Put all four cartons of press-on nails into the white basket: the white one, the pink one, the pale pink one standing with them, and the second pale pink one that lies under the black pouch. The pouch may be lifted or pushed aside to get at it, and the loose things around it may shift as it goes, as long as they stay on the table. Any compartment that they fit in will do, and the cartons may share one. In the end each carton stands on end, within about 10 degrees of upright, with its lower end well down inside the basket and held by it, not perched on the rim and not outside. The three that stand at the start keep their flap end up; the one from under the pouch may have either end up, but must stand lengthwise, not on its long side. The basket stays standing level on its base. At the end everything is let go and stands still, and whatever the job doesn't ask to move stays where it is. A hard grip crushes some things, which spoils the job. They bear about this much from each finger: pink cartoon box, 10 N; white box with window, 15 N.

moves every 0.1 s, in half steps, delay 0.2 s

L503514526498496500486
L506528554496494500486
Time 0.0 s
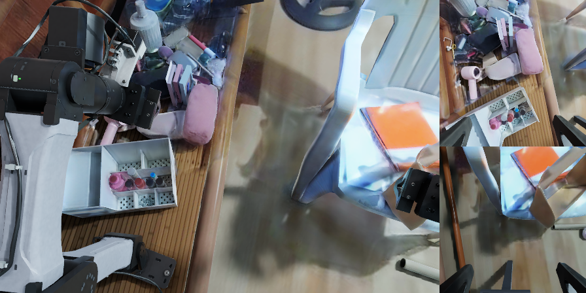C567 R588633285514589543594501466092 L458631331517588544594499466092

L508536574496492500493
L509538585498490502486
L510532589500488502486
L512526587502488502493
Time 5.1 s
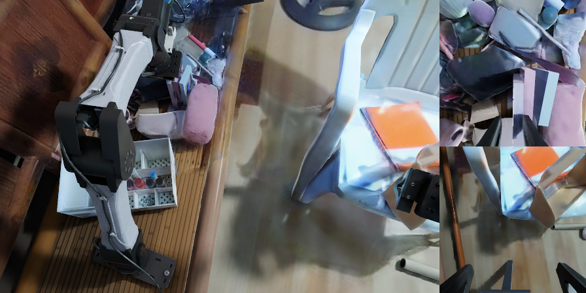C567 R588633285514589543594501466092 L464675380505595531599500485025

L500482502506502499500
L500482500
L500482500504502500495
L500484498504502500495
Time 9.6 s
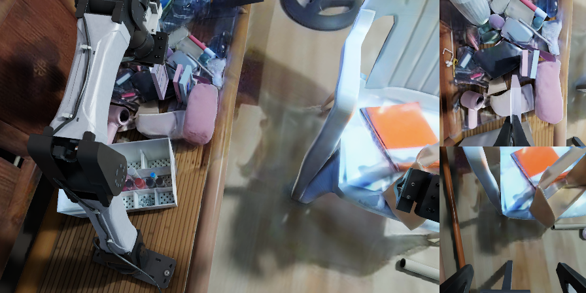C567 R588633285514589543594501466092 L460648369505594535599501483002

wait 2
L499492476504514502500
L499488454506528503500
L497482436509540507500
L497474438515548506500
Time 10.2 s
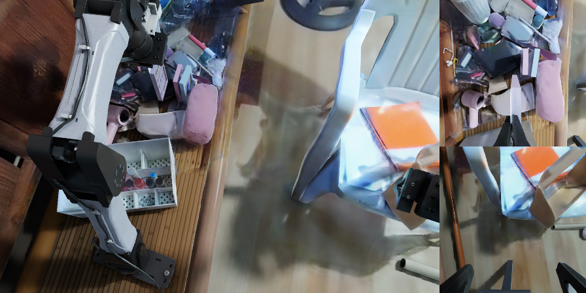C567 R588633285514589543594501466092 L459649366505594533598502479002

L500476446519552508500
L502486447517552508500
L503490449517554508500
L505490451517554508500
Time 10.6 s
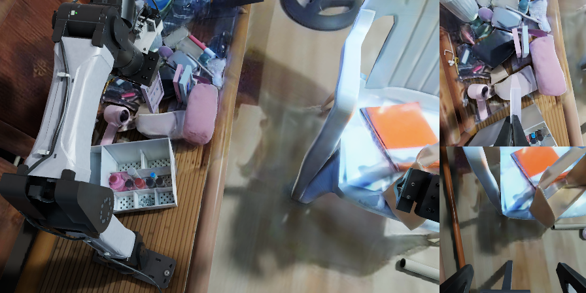C567 R588633285514589543594501466092 L458644354509593535592507460002

L503488449517554508500
L505488449515554508500
L504490447515554508500
L506494441511556509500
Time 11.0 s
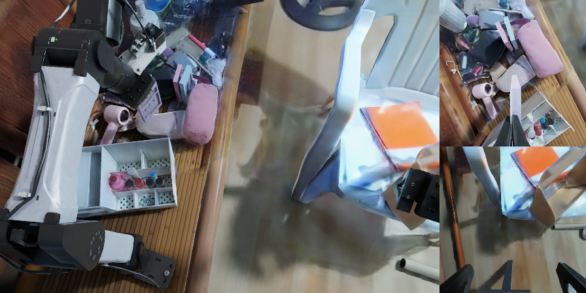C567 R588633285514589543594501466092 L457640343514591539576515437002

L505500435509556509500
L506500429507556509500
L508508425503556508500
L510514426503554508500
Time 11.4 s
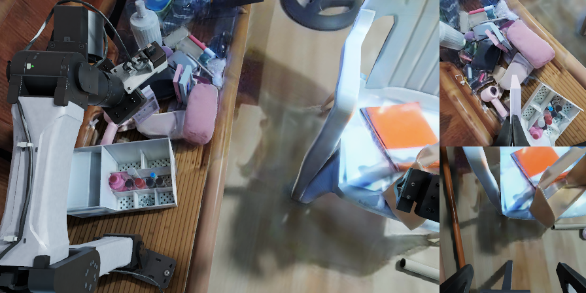C567 R588633285514589543594501466092 L457637335519588543560524424002

L510520445498542504500
L513524450498540504500
L514526458498536504500
L512530459496536504500
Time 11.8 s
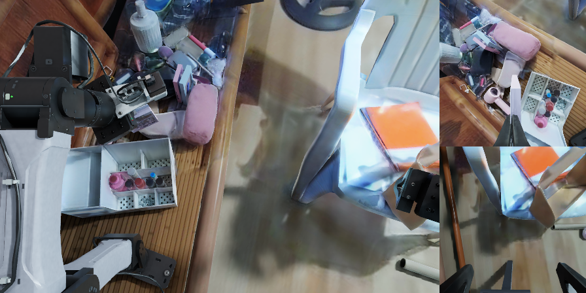C567 R588633285514589543594501466092 L457635326524587543540531414002

L511524469496526500500
L511524473496522498500
L511526475496520498500
L511526473496520498500
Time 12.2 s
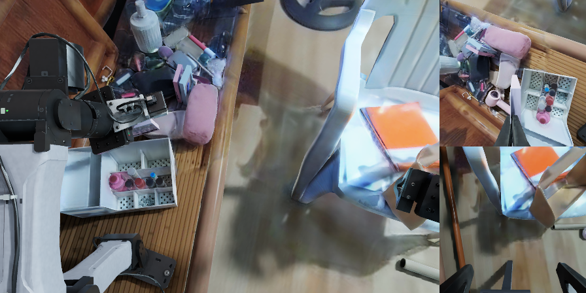C567 R588633285514589543594501466092 L457636321526587541526534410002

L511524473496518498500
L511526473496518498500
L511526473494518499500
L510524479494514497500
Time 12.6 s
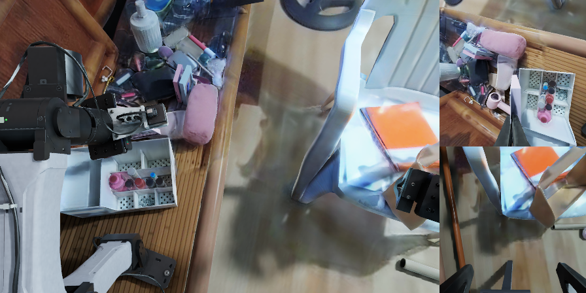C567 R588633285514589543594501466092 L458637318528587540517537409002

L510522485494510497500
L509522487491506495500
L509520489491504495500
L509520491491504495500
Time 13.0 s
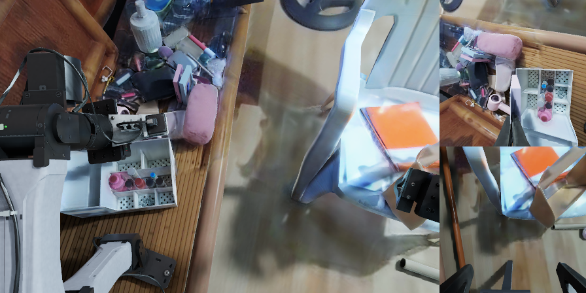C567 R588633285514589543594501466092 L458638317529587540512538408002

L509520491491502495500
L509518491491502493500
L509520491491502493500
L509520491491502493500
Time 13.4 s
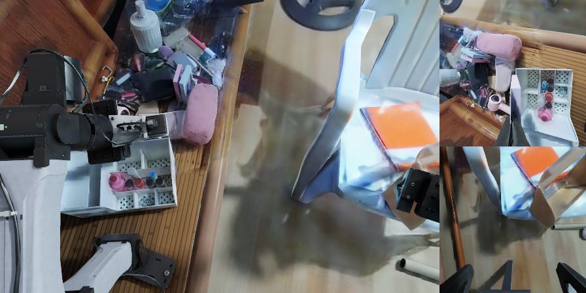C567 R588633285514589543594501466092 L458638316529587540511538408002

L509520491491502495500
L509520491491502495500
L509520491491502495500
L509520491491502495500
L509520491491502495500
L509520491491502495500
L507514493491502495500
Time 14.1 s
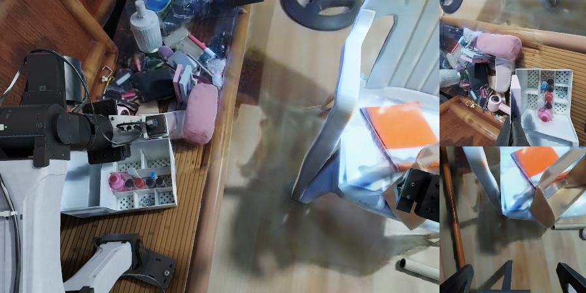C567 R588633285514589543594501466092 L458638316529587539511538408002

L508506495496500496500
L506504497
L504504498
L502504498
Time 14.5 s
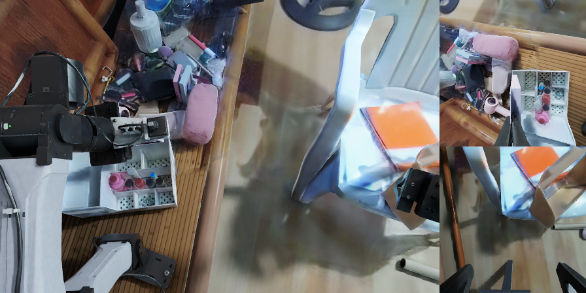C567 R588633285514589543594501466092 L458640316531588537511535407002

hold
hold
hold
hold
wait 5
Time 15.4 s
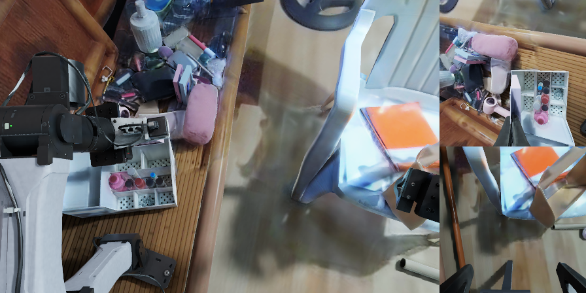C567 R588633285514589543594501466092 L458640316531588537512535407002

L499520512490502499500
L499538526478502498500
L500558536468502497500
L500566538464502498500
L500564534468502497500
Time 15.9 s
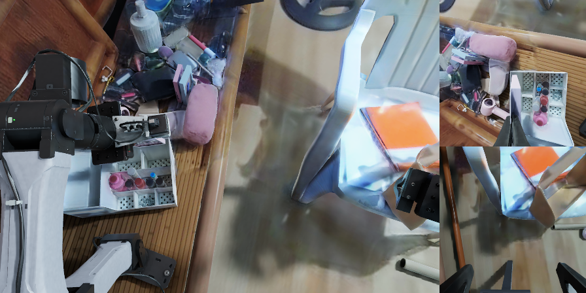C567 R588633285514589543594501466092 L459643317532589532512530405002

L499556526472502499500
L496552523476500499500
L494552521476500499500
L494550521480500498500
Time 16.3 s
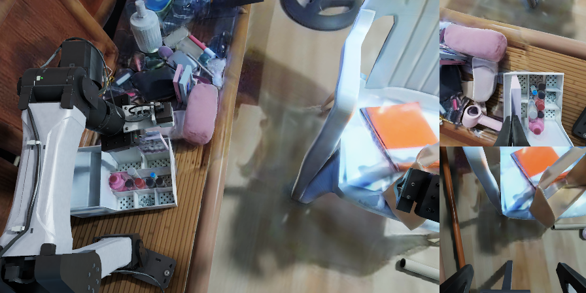C567 R588633285514589543594501466092 L459653322533593515512511401002

L494548521482502500500
L496546523490502499500
L497544525
L496534523
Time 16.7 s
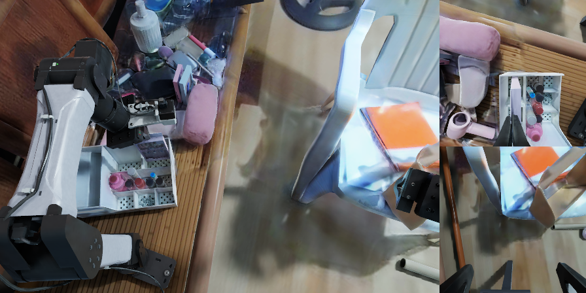C567 R588633285514589543594501466092 L459660324533594504512500401002

L496530523
L496528521
L496530517
L496524517
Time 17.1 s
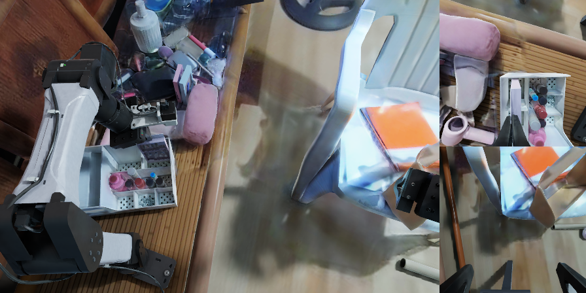C567 R588633285514589543594501466092 L459664325533594503512498401002

L496524515
L496526515
L493530513
L494526515
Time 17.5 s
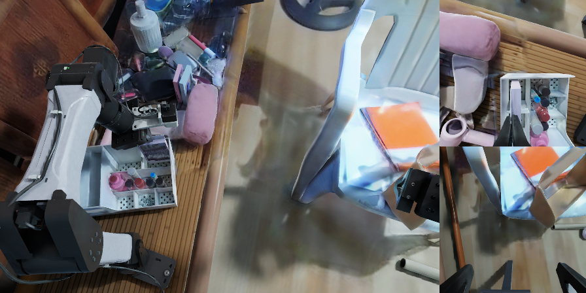C567 R588633285514589543594501466092 L459667326533594503512499401002

L494520515
L496514515
L495512513
L495512513
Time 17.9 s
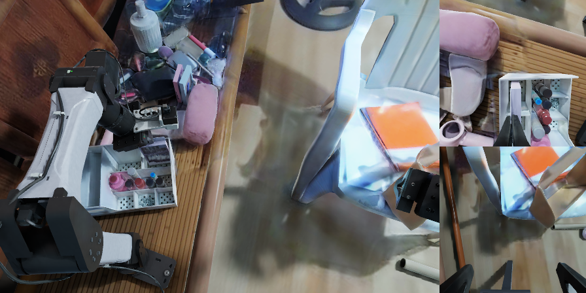C567 R588633285514589543594501466092 L458669326533594503512498401002

L495512513
L495512513
L495512513
L495512513
L495510511
L495506507
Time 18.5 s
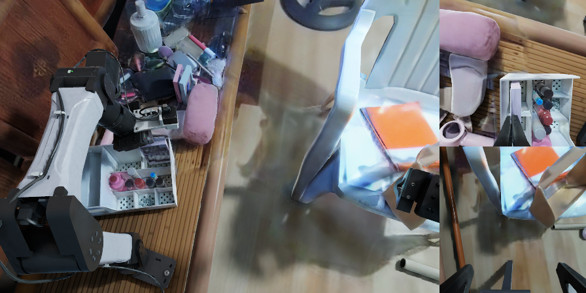C567 R588633285514589543594501466092 L458670326533594503512498401002

L496502502
hold
hold
hold
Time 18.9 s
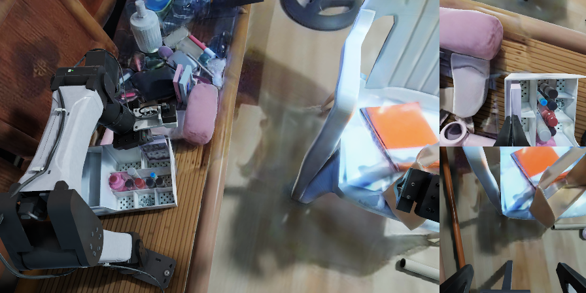C567 R588633285514589543594501466092 L458670328534594503512499401002

hold
L500500498498500500514
L500500498498500500509
hold
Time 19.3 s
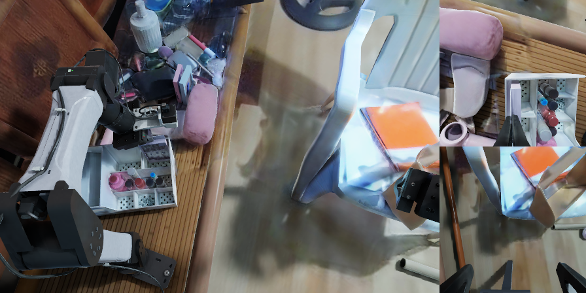C567 R588633285514589543594501466092 L458670328534594503512499401004

hold
hold
hold
hold
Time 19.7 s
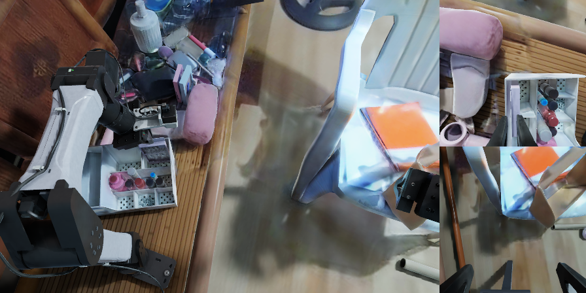C567 R588633285514589543594501466092 L458671328534594503512499401012

hold
hold
hold
hold
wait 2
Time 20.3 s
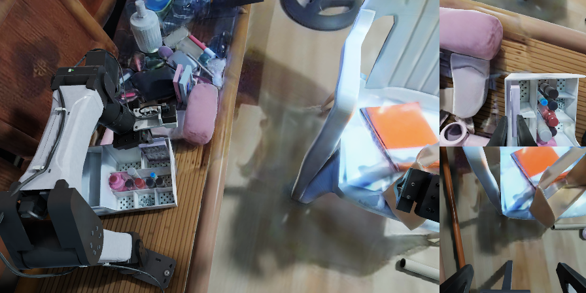C567 R588633285514589543594501466092 L458671328534594503512499401012

hold
hold
hold
hold
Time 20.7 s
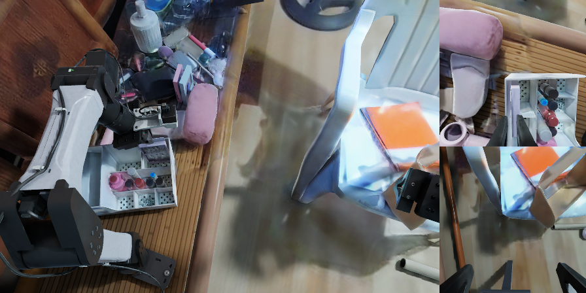C567 R588633285514589543594501466092 L458671328534594503512499401012

hold
L500478496508500501500
L501460494518500502500
L499444506524492501500
L498430518528484501500
L495440545520470500500
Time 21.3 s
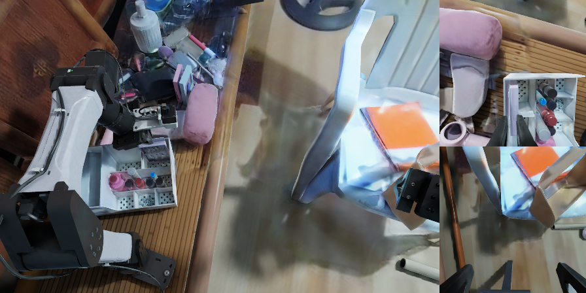C567 R588633285514589543594501466092 L458669327534594505512501401012

L491454565512458499500
L493470581504448498500
L494484593500444498500
L500494597500442500505
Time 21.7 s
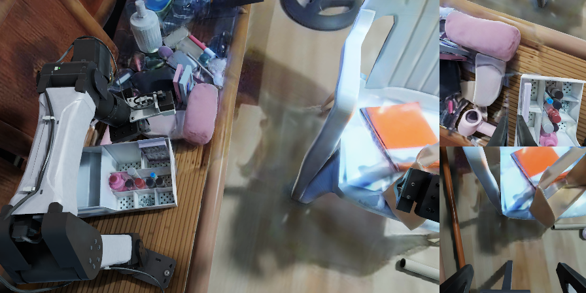C567 R588633285514589543594501466092 L458661332533593516523509403012

L504494596504440502505
L515494599508440501511
L519494603508440503508
L522496608510438503511
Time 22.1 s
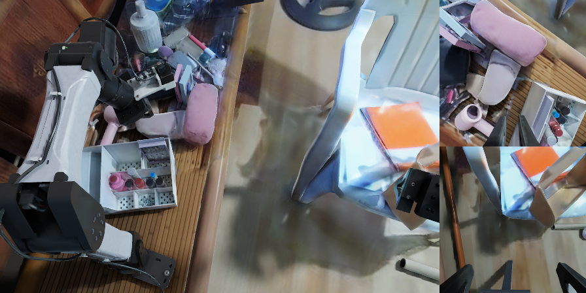C567 R588633285514589543594501466092 L459661344530594518550501414019

L526498610510438503507
L526498610512436501511
L526496612512436501508
L526494612512436501512
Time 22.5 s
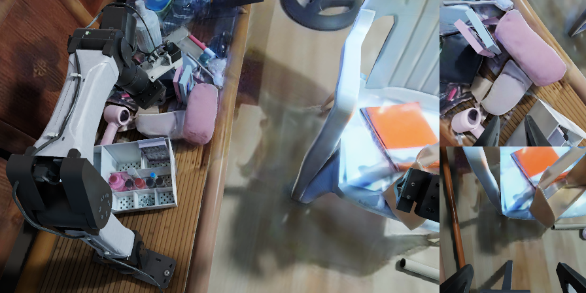C567 R588633285514589543594501466092 L463663354525594521569498427031

L526494612512436503508
L528498608512436503511
L525502602512438503507
L514500575512452503500
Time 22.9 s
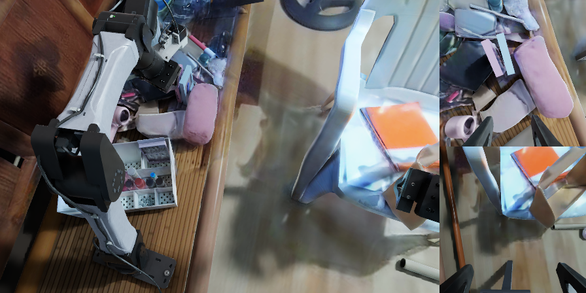C567 R588633285514589543594501466092 L468664367518595525586497448045

L508510559512462503500
L503516550513470505500
L508518553515476504500
L510520555517482504500
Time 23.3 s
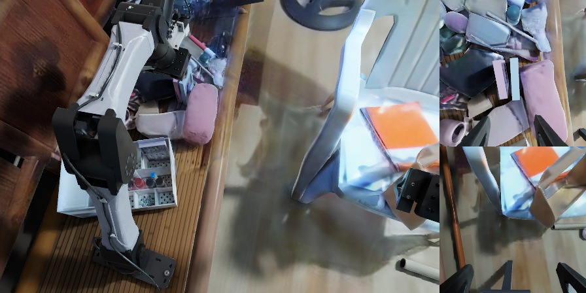C567 R588633285514589543594501466092 L471668375513596526595496468050

L510514551519488504500
L505510548521492504500
L505512544519494504500
L504518538517494506500
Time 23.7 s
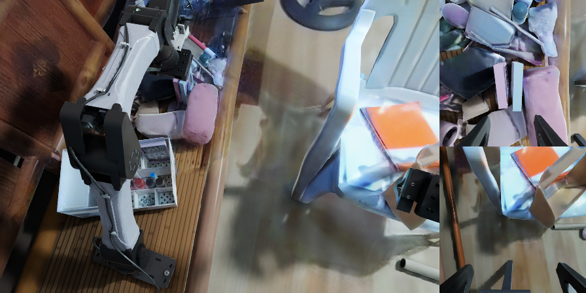C567 R588633285514589543594501466092 L471671377512596526596496473050

L504522534515494506500
L504526534513496507500
L503520532513496507500
L503514532515496506500
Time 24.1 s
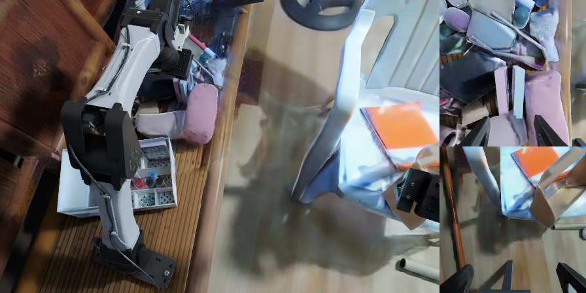C567 R588633285514589543594501466092 L472673378512595528596496474050

L503512530515496506500
L503510530513496505500
L503504530515496504500
L503504530515496504500
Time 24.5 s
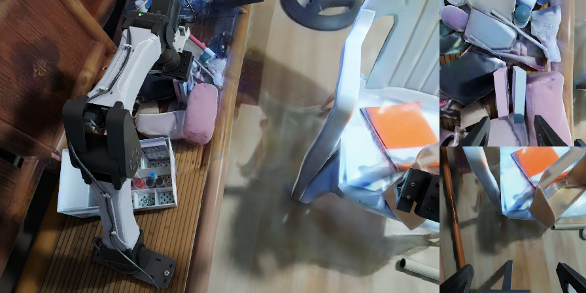C567 R588633285514589543594501466092 L472675378512595528596496474050

L503504530515496504500
L503504528513496505500
L503504528513496505500
L503504528513496505500
L503504528513496505500
L503504528513496505500
L503504528513496505500
L503504526513496505500
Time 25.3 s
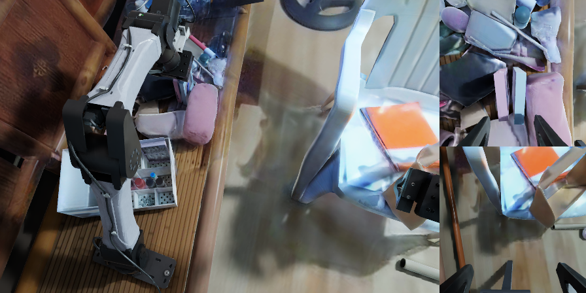C567 R588633285514589543594501466092 L472675379512595529596496474050

L504504520509498505500
L502504514506498503500
L499500510506498501500
L499498510506498501500
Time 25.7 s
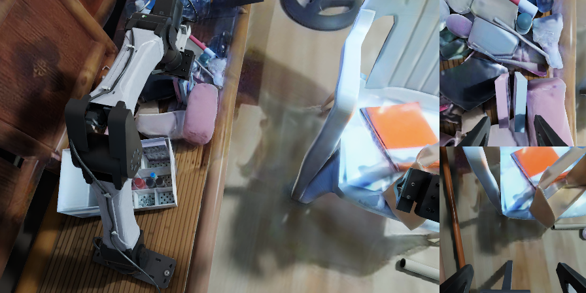C567 R588633285514589543594501466092 L472675381510594531597499474050

L499498508
L499494508
L501494508
L501494508
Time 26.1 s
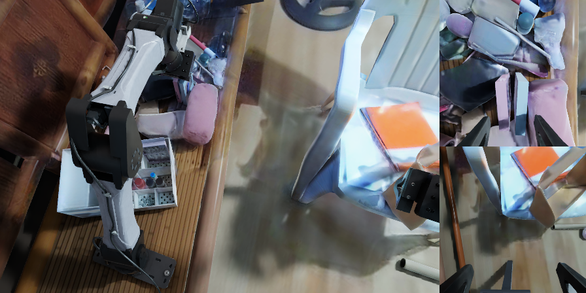C567 R588633285514589543594501466092 L472676381509594532597499475050

L501494508
L501494508
L501494508
L501494508
L501510508
L501526508
L501538508
L501538510506498499500
L502518516508498499500
L504504516510498499500
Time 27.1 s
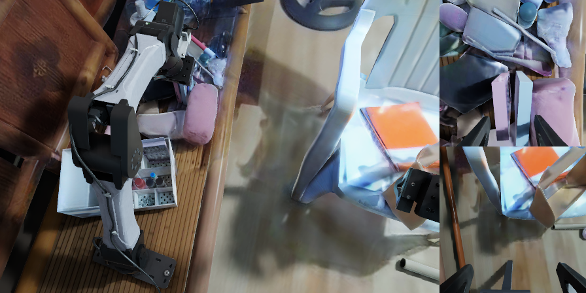C567 R588633285514589543594501466092 L472682380508595530597499475050

L504496516510500499500
L501496512508500499500
L501494510506500499500
L501490510
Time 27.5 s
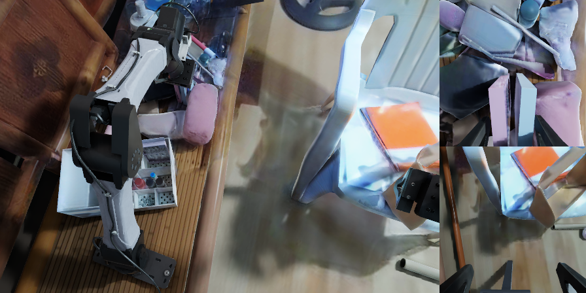C567 R588633285514589543594501466092 L472684381509595531597499476050

L501492508506500499473
L501492508506500499473
L501490508506500499485
L501492508
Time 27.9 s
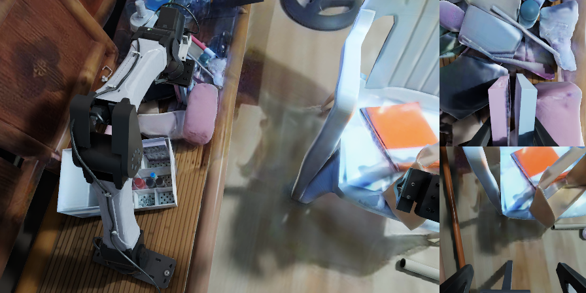C567 R588633285514589543594501466092 L472684381509594532597499476025

L501492508
L501490508
L501490508
L501490508
L500470504
L500448500
L497422492
L494398485
L490372467
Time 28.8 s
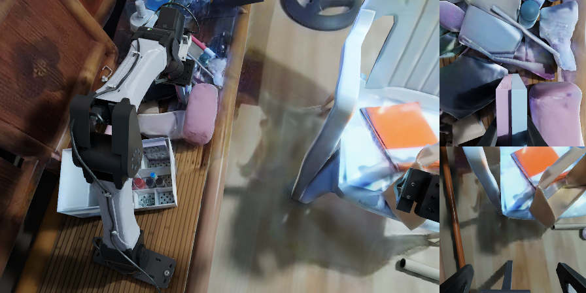C567 R588633285514589543594501466092 L472683381509595532597499476025

L486354447
L483338433
L484368445506500499500
L484374441
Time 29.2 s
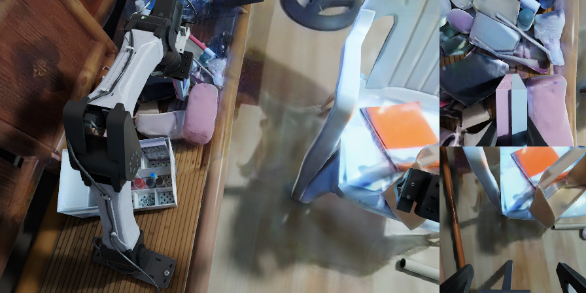C567 R588633285514589543594501466092 L471669377509594532597499476025

L485416451
L488440461
L489452471
L491454477
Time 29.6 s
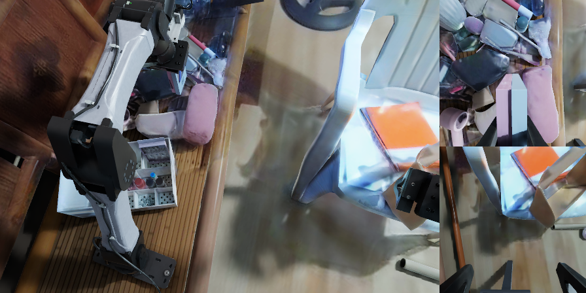C567 R588633285514589543594501466092 L470659373509594532597499476025

L492452483506500499500
L492450485508500499500
L493450487508500499500
L493450489510500499500
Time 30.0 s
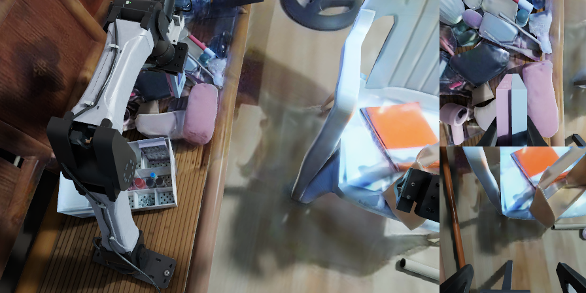C567 R588633285514589543594501466092 L470660372508595530597499476025

L493450489510500499500
L493450489510500499500
L493450489510500499500
L493450489510500499500
L495454490510500499500
L495466494506500499500
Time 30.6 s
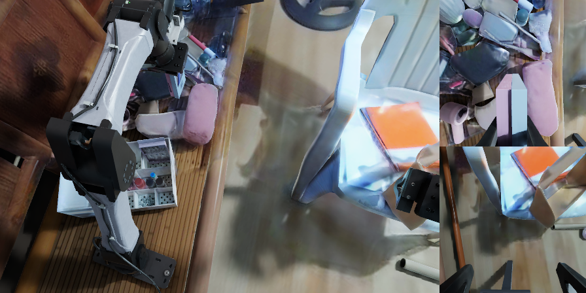C567 R588633285514589543594501466092 L470658371508595530597499476025

L498486496
hold
L498508498
L498508500
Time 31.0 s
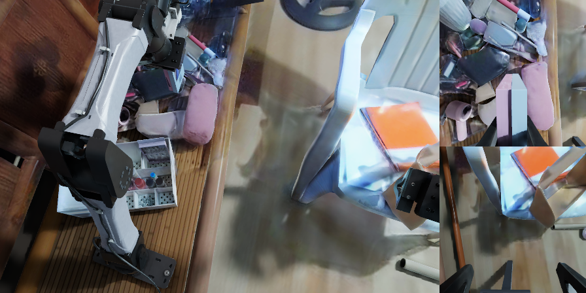C567 R588633285514589543594501466092 L470652370509593535597499476025

L498508500
L498506500
L498508502
L498506500
L500506502
L500506502
L500506502
L481502478503516506500
L467500453505530511500
L469500453505530511500
L463492458509534511500
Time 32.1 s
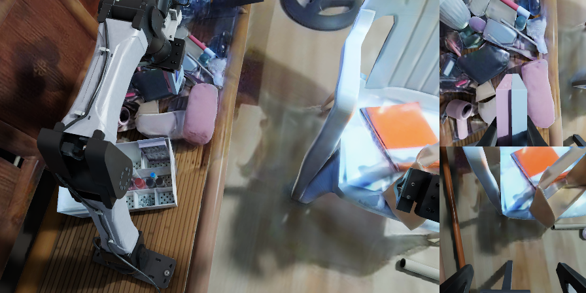C567 R588633285514589543594501466092 L469653368509594533596500473025

L461496460511542513500
L468512467507536511500
L468508463507540511500
L467502459509546509500
